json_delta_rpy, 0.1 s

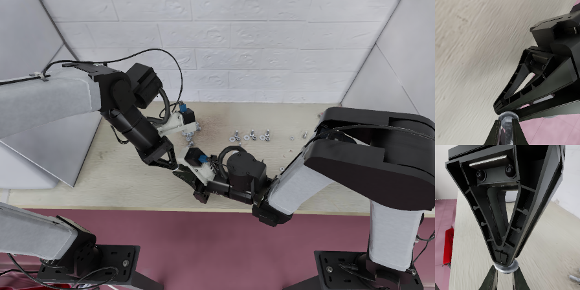R 197 120 83, 35 93 -15, 94 -33 11, 16. L 200 134 109, -11 -43 -89, -78 -53 35, 12. Camera -85 12 569, 60 3 -80, 3 -100 -1

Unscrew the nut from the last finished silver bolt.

{"right": {"grip": 0.15}, "left": {"position": {"x": -0.2, "y": 0.3, "z": 0.4}, "grip": 0.00}}
